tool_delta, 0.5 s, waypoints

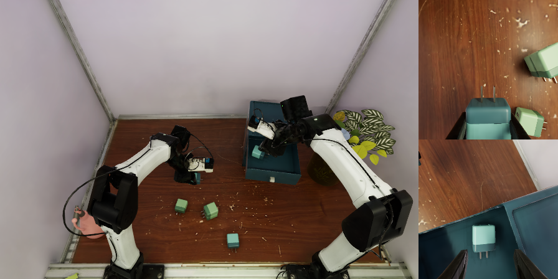R 195 640 507, -37 82 44, 45 -26 85, 51. L -62 788 446, 41 91 -1, -3 0 -100, 40. Camera 893, 0 78 63, 100 0 0

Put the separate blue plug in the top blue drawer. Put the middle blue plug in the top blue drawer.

R514439446494498522517 L512499491503501496485
